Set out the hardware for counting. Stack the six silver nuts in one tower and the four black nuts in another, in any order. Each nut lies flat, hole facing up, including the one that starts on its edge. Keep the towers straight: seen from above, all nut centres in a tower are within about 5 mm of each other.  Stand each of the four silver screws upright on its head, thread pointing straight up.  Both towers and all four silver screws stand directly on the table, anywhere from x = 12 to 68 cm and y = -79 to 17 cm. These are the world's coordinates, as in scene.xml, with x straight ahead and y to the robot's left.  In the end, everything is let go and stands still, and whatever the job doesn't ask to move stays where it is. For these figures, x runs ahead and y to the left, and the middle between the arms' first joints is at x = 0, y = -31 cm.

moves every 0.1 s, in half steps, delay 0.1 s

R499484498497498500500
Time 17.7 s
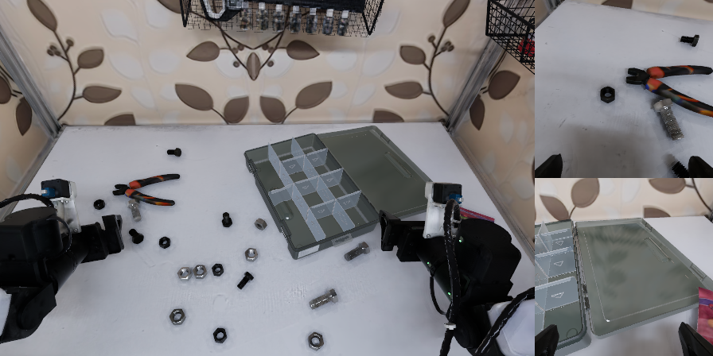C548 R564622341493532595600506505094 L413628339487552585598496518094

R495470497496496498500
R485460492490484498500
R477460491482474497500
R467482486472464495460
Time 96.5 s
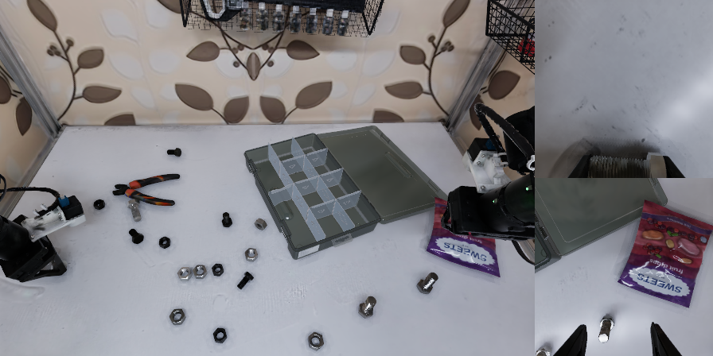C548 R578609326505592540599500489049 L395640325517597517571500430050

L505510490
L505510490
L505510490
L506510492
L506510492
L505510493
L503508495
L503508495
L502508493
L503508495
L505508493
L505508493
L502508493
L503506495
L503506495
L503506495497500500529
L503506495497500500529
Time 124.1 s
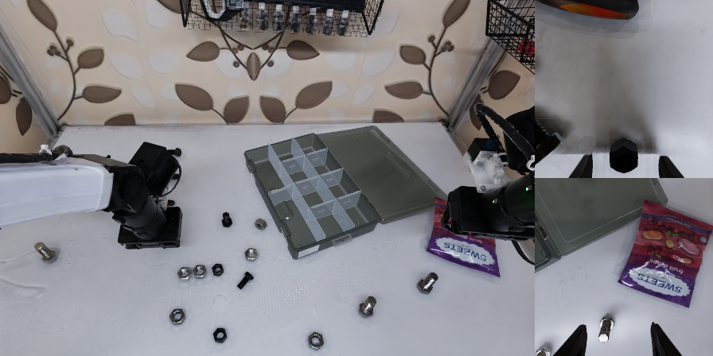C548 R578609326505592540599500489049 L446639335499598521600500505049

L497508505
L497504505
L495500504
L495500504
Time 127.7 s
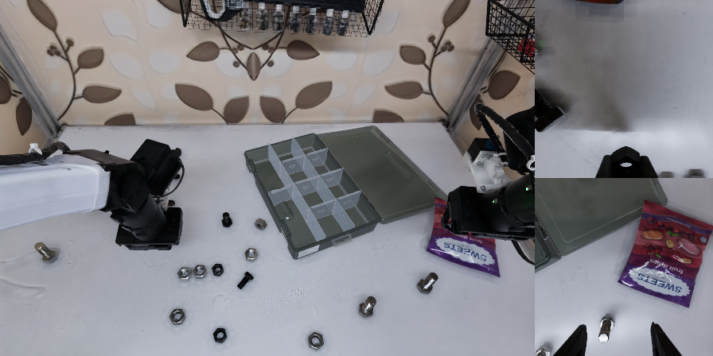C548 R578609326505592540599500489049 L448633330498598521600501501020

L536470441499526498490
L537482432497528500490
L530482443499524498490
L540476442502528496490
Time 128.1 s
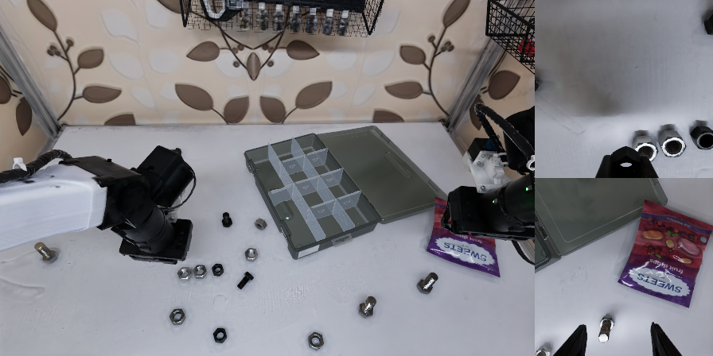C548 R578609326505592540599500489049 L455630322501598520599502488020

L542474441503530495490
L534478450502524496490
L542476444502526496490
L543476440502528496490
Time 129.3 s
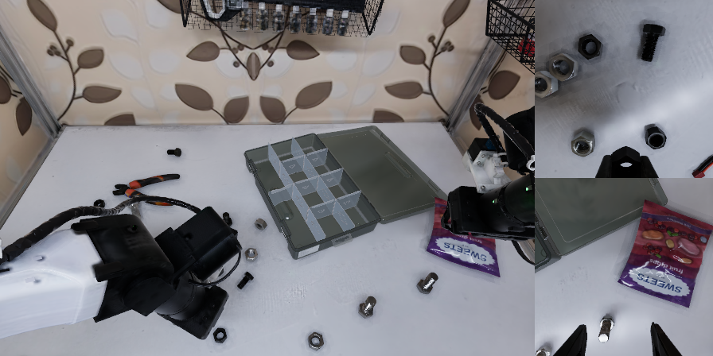C548 R578609326505592540599500489049 L472628297508598519587502452020

L513494478500508494490
L513498484500506494490
L517498486502506493490
L520498486502506493490
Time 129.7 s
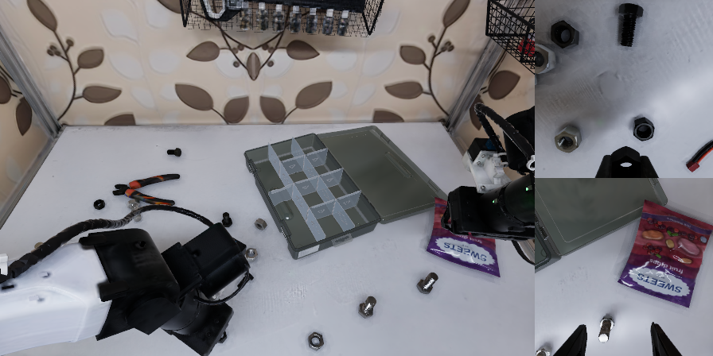C548 R578609326505592540599500489049 L473629293508598518585502447020

L516498491502506493490
L513500497502504493490
L513504500502502493490
L511508501
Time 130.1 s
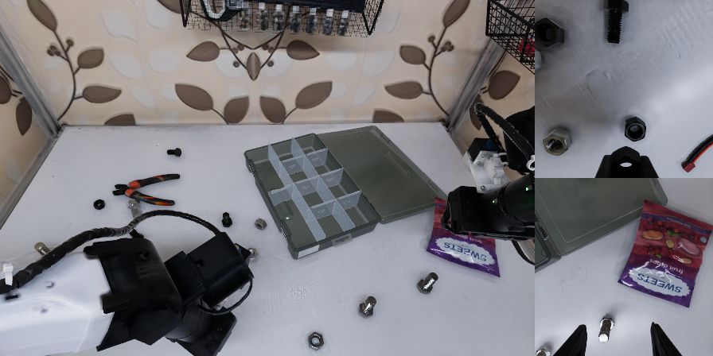C548 R578609326505592540599500489049 L475630291510598518584502445020

L511506501
L510502499
L510498499
L507498499
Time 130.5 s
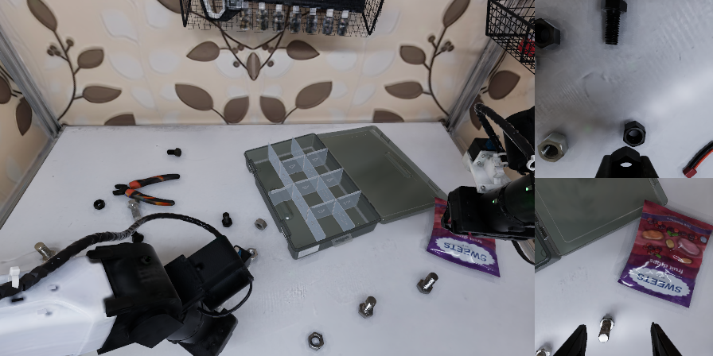C548 R578609326505592540599500489049 L475632292511598519584501445020

L507498499
L506498498
L506498498
L506498498
L506498498
L506498498
L506498498
L503498497
L503498497
hold
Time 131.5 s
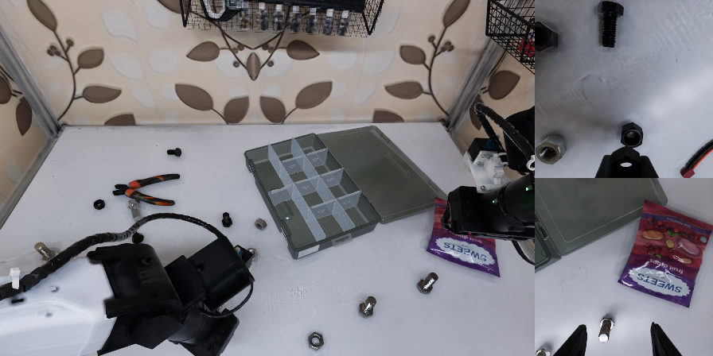C548 R578609326505592540599500489049 L476632292512597519583501445020

hold
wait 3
L504508499
L507514499
L507520499
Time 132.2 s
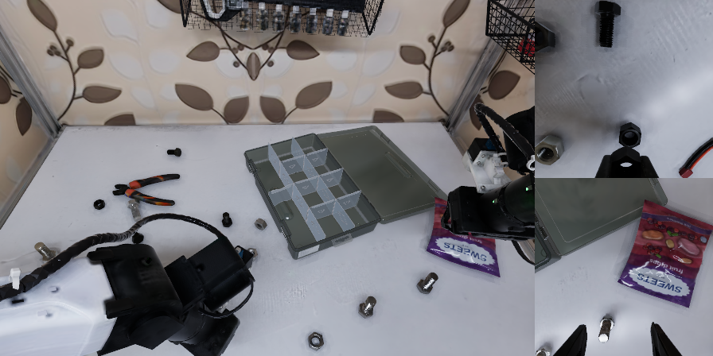C548 R578609326505592540599500489049 L476632291512597519583500445020

L507522499
L506516500
L504514502
L504516502
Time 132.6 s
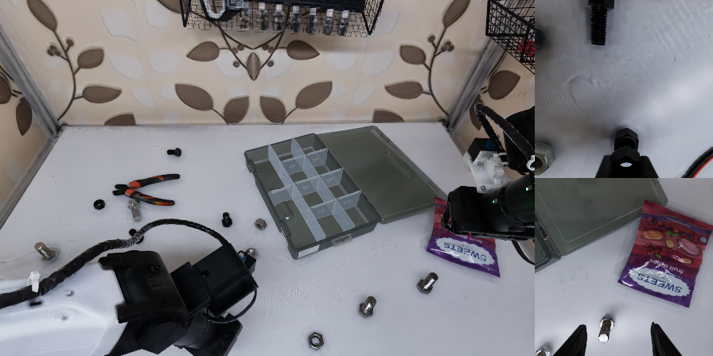C548 R578609326505592540599500489049 L477635291512598518583500444020

L500520500
L500516500
L501510502
L503504503
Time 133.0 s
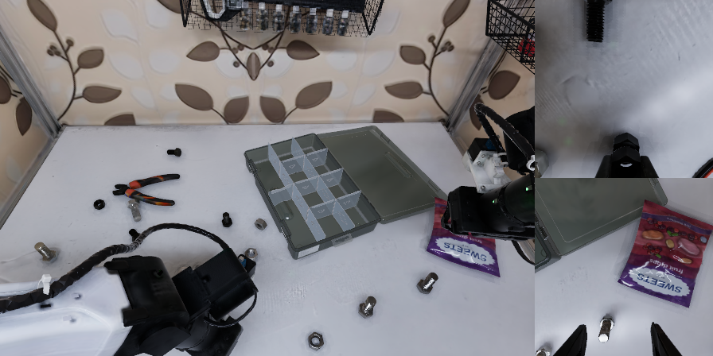C548 R578609326505592540599500489049 L477637291512598518583500444020

L501504502
L498504501
hold
L498504501
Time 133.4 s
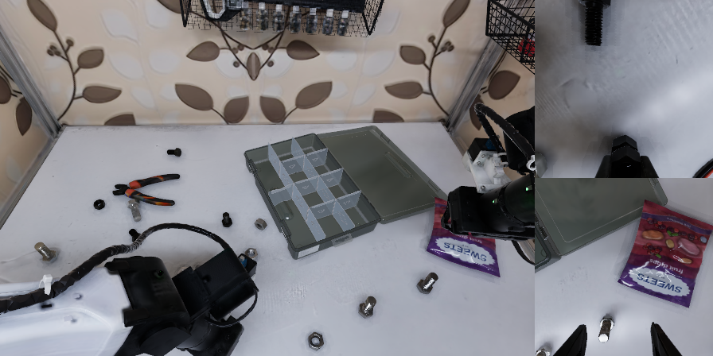C548 R578609326505592540599500489049 L478637291513597519583499444020

hold
L498504501
hold
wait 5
L498498501501500502529
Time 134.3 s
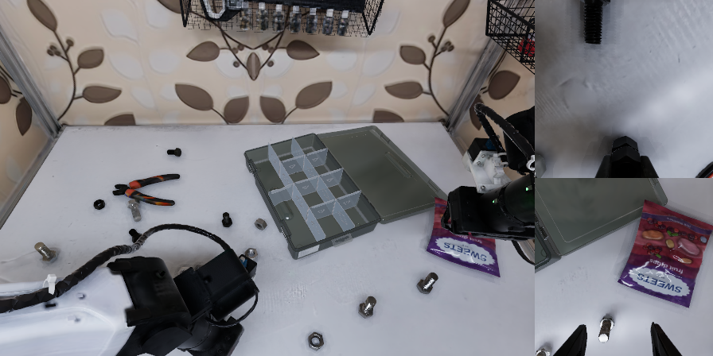C548 R578609326505592540599500489049 L477637291513598518583500444020

L498498501501500502529
L498500501501500502520
hold
hold
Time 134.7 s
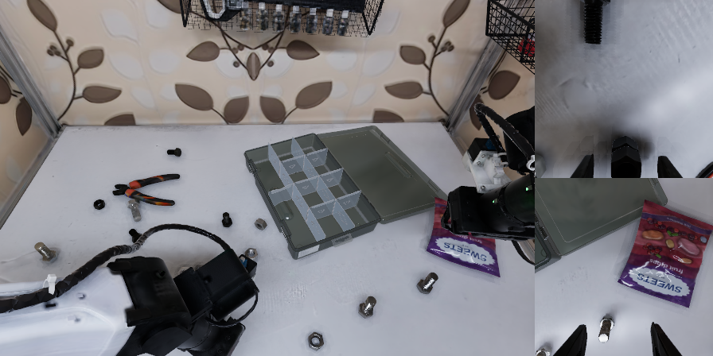C548 R578609326505592540599500489049 L477637291512598518583500444047

hold
L498480501
L498460501
L490438513497508503500
L485416526497516503500
L470424539493530504489
L455446543488538508489
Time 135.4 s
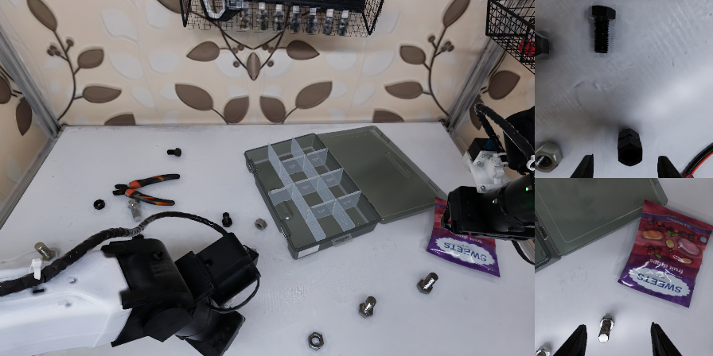C548 R578609326505592540599500489049 L477631294511598517582501442045

L447470540486548512494
L449482536483554514500
L452490536483556514500
L453490537483558514500
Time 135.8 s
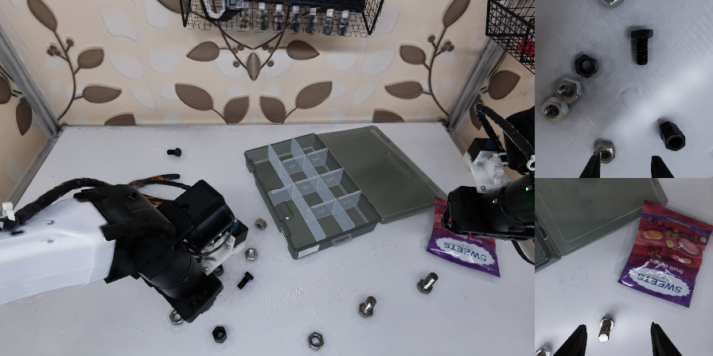C548 R578609326505592540599500489049 L469626303508599511571502430037

L453488537485558513500
L454486539485558513500
L453488540485556513500
L451488539486556514500
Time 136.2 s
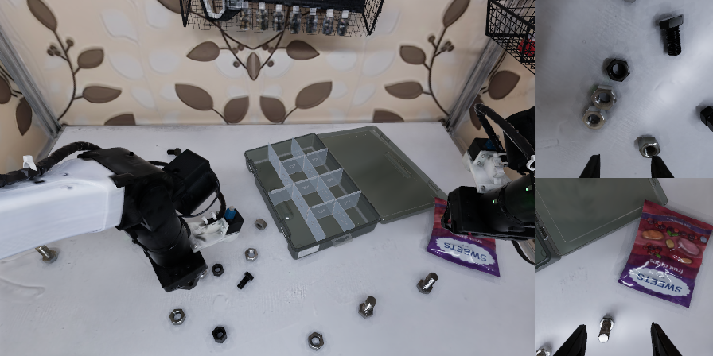C548 R578609326505592540599500489049 L462626312503600504553502415037

L450488540487556516500
L447488540489556518500
L444488542490554519500
L441488542490554519500
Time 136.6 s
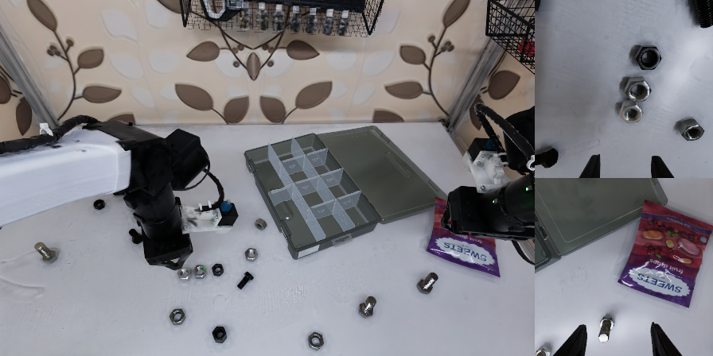C548 R578609326505592540599500489049 L456625321496600500531501405037

L441488542491554521500
L441486542491554521500
L440486543494552521500
L441488545494552521500
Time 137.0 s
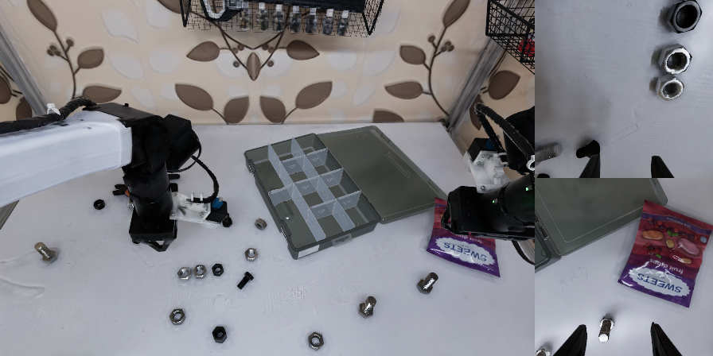C548 R578609326505592540599500489049 L449625330488599501508502400037

L439488546494552521500
L441488548494552521500
L441488548495552522500
L441488548497552521500
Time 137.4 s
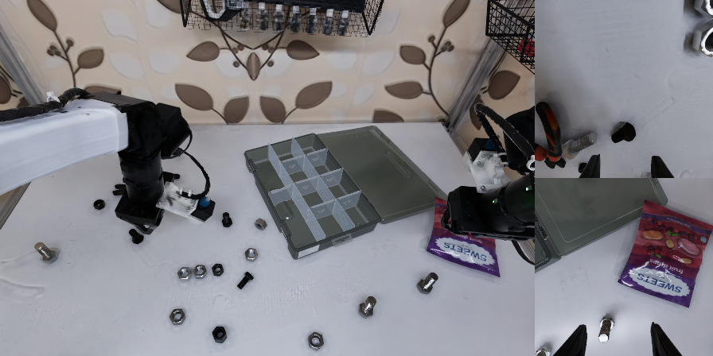C548 R578609326505592540599500489049 L441624339480598504485502401037

L442488552500552521500
L443488556501550520500
L447494558504548517500
L453500556506544516500
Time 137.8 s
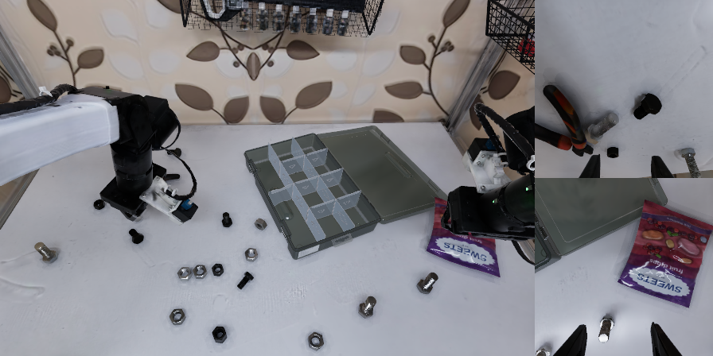C548 R578609326505592540599500489049 L433624346473596510463500407037

L465500543503534513500
L476514531501526510500
L483524517498518507500
L485528513498514507500
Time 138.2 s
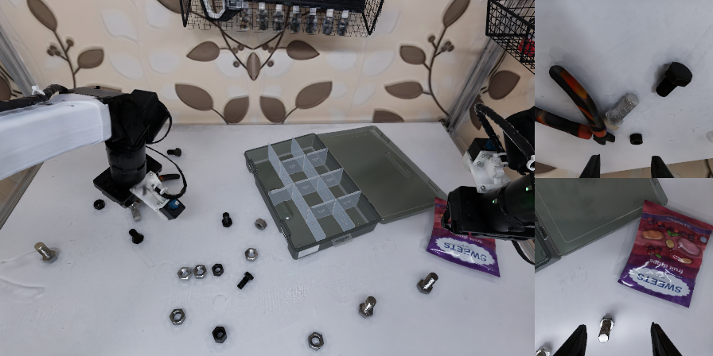C548 R578609326505592540599500489049 L429624353470594518449501414037

L484528509497510505500
L485522507498506504500
L487522503
L487522500
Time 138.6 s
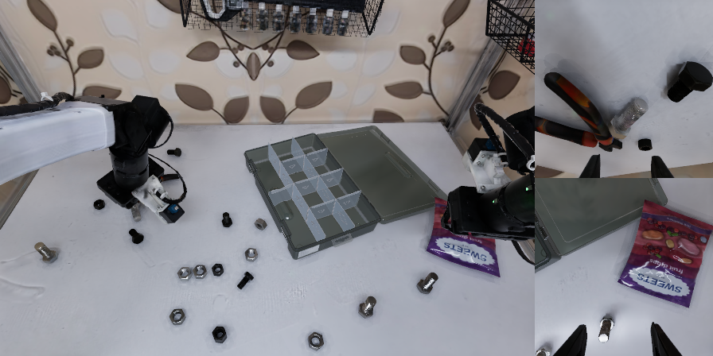C548 R578609326505592540599500489049 L429628355470593520445501416037

L489524499
L487522498
L488516495
L488510495
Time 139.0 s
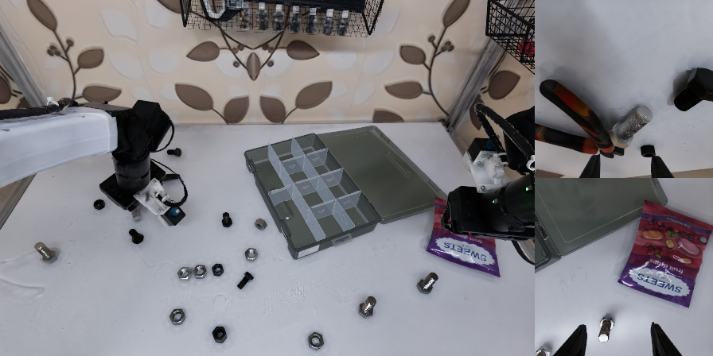C548 R578609326505592540599500489049 L429630355470593521445501416037

L488506495
L489506493494502502500
L489506493494502502500
L489506493494502502500
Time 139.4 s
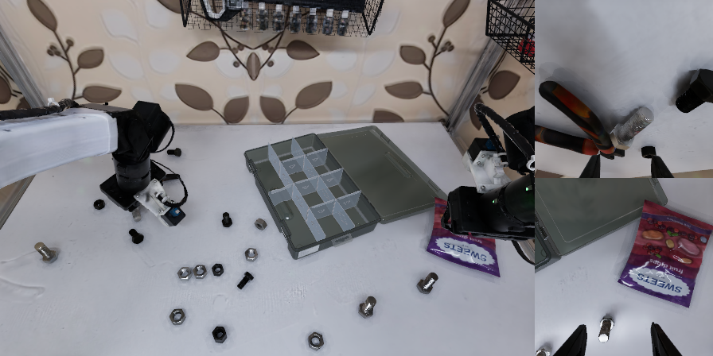C548 R578609326505592540599500489049 L429630356470593521445501417037

L489506493
L489506493
L489506493
L489506493
L489504493
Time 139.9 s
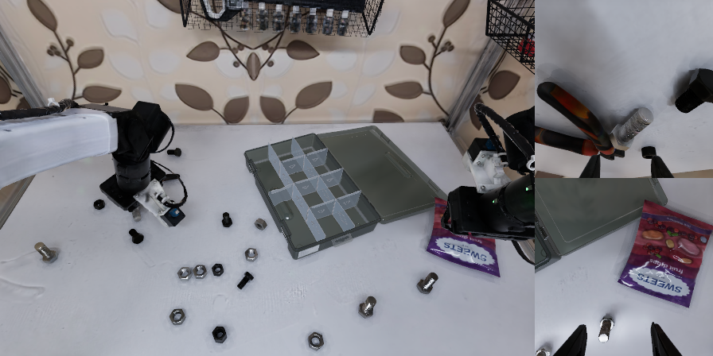C548 R578609326505592540599500489049 L428631355470593521444501417037

L492502494
L495502494
L498502494
L498502494
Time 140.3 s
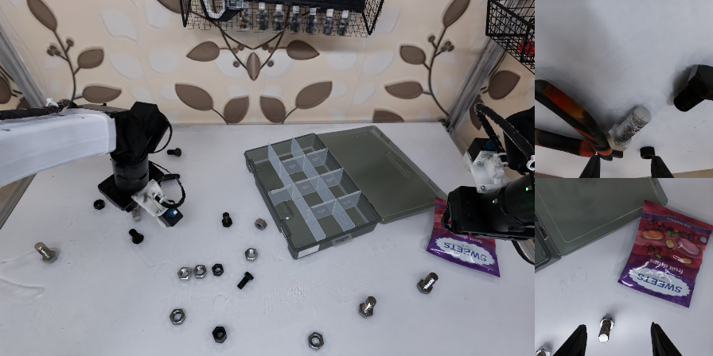C548 R578609326505592540599500489049 L427631355470593520444500417037

L499502493
L498500494
L498500494
L498502494
L498500494
L499500496
L498500494
L498500494
L499500496
L499500496
L493512495
L487524498
L489524499
L494526502
L500522506
L501520504503502500500
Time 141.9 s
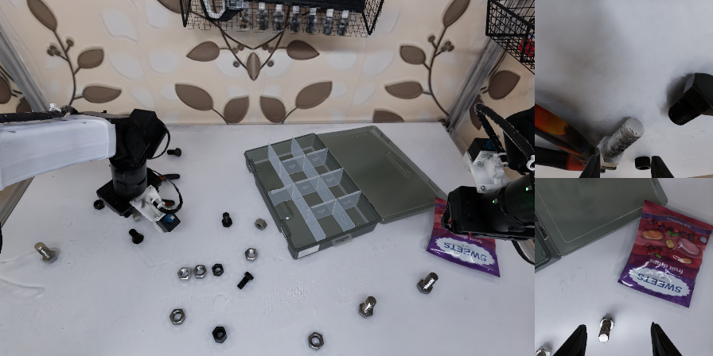C548 R578609326505592540599500489049 L425635354469593518444498417037

L501520504
L500518506
L500516506
L501516504
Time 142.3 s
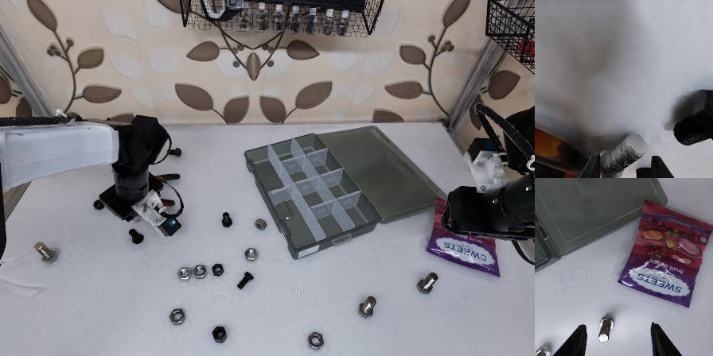C548 R578609326505592540599500489049 L425638354469593518444498417037

L500514503
L500508503
L500504503
L500502503
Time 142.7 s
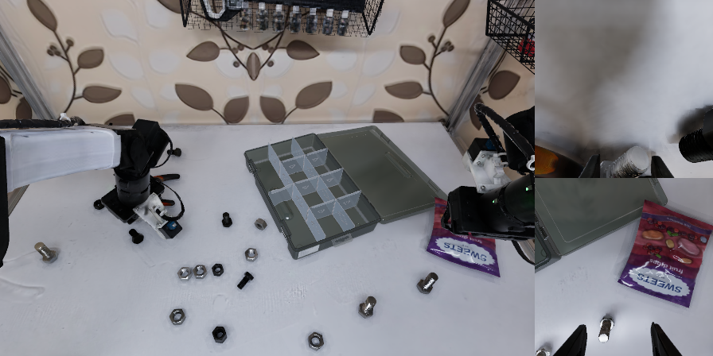C548 R578609326505592540599500489049 L425640355469593519444498417037

hold
hold
hold
hold
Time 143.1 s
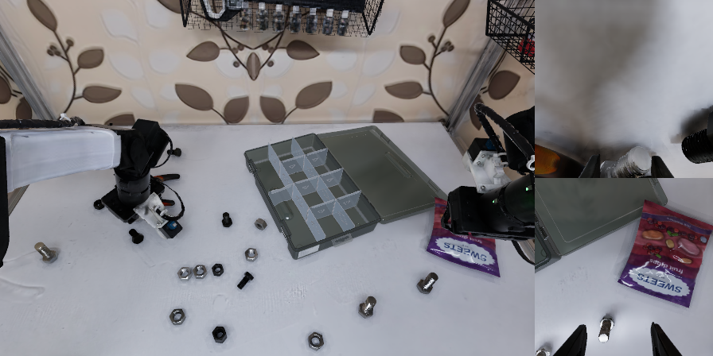C548 R578609326505592540599500489049 L426640355469593519444498417037

hold
hold
L500500500500500500469
L500500500500502500469
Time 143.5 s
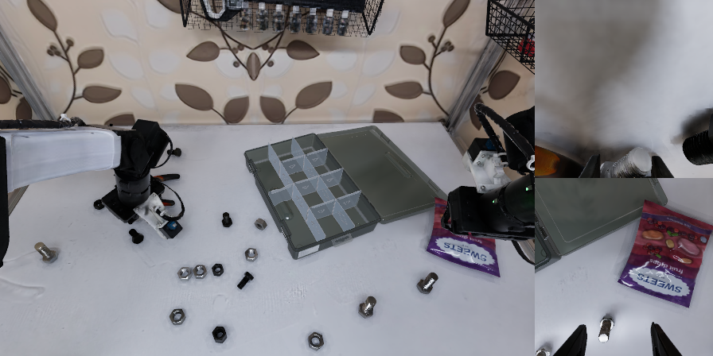C548 R578609326505592540599500489049 L426640355469593520444499417029

L500500500500500500485
L500500500500500500493
L500500500500500500493
L500500500500500500493
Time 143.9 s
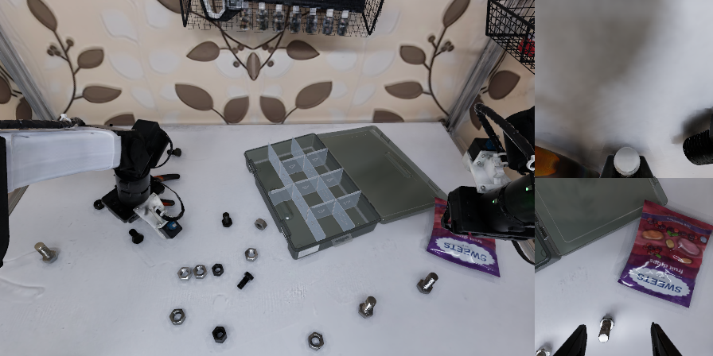C548 R578609326505592540599500489049 L425640355469593520443499418015

L500480500
L500460500
L499432493496494493490
L499404490495490488490
L497406484493480477490
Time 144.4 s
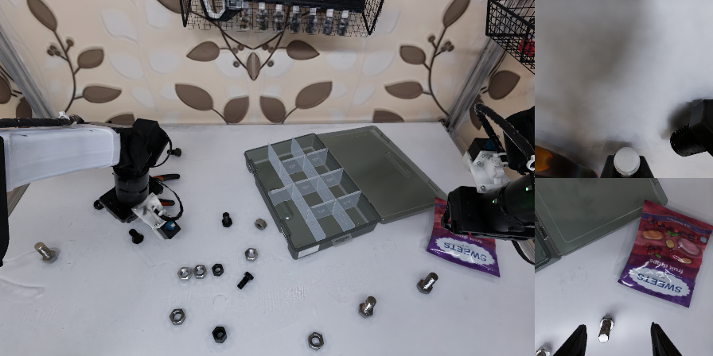C548 R578609326505592540599500489049 L425638354469594516444495417015

L497420471491472468490
L499440456487466463490
L503452451488464461490
L508454454489464457490
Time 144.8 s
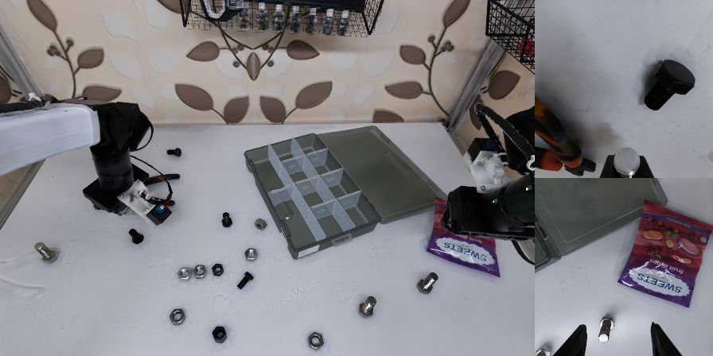C548 R578609326505592540599500489049 L422633350477597506455495411015

L512452458494462455490
L512450458497462453490
L513452457497462453490
L515458453495464451490
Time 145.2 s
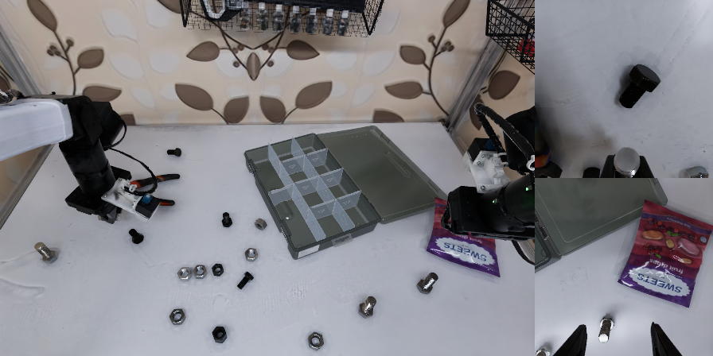C548 R578609326505592540599500489049 L419631345495600497471496404015

L518462453495464451490
L519464455499464449490
L520460459501464449490
L521458463506464448490
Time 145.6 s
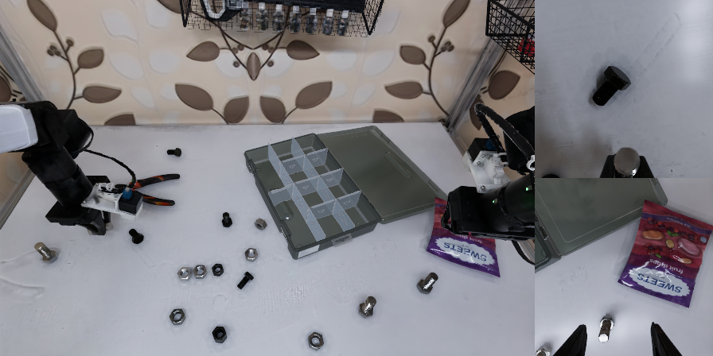C548 R578609326505592540599500489049 L417631337515599493489495401015

L521456472510464450490
L523456475513464450490
L522456479514464449490
L521456482519464448490
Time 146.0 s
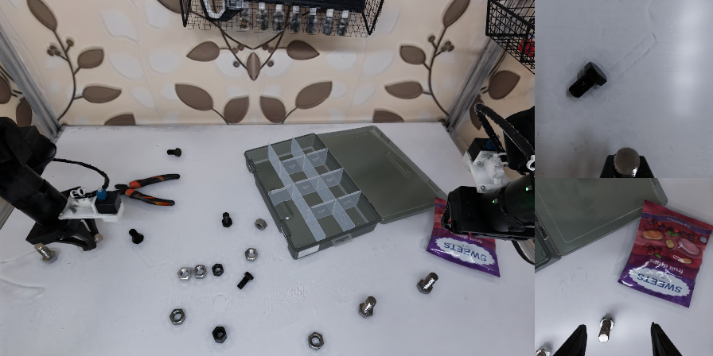C548 R578609326505592540599500489049 L415631330535594497507494400015

L520456483520464449490
L520456486523464449490
L519454489525466450490
L518452490528466450490
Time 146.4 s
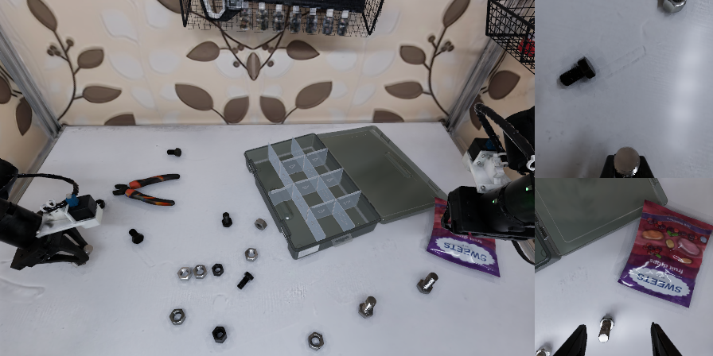C548 R578609326505592540599500489049 L414630323552585509526494404015

L516452491531466450490
L513450491532466452490
L510448494535466452490
L509448495538466455490
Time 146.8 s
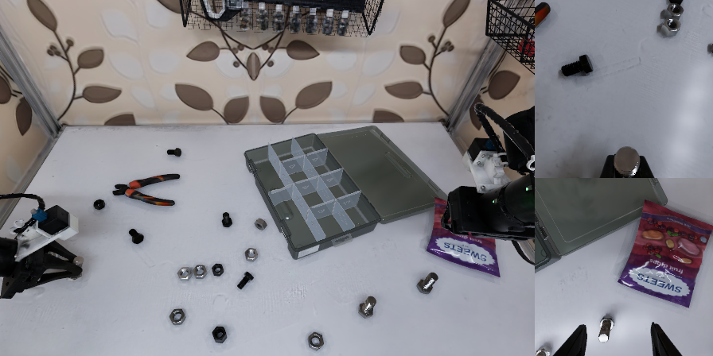C548 R578609326505592540599500489049 L413630317563573526543495410015

L507448496541466455490
L506448495542468457490
L502446496543468458490
L500448497546468461490
